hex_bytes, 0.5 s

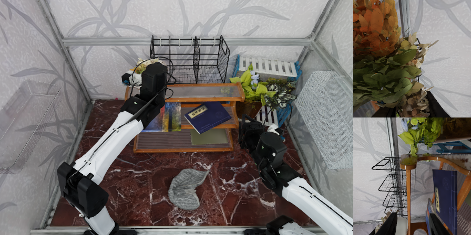R 250 594 473, -12 11 99, 1 99 -11, 44. L -70 453 602, -4 14 99, 8 -99 14, 39. Camera 885, 0 77 64, 100 0 0

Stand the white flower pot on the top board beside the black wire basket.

80080080080080080084D7F479A80B80A7F380BFFF
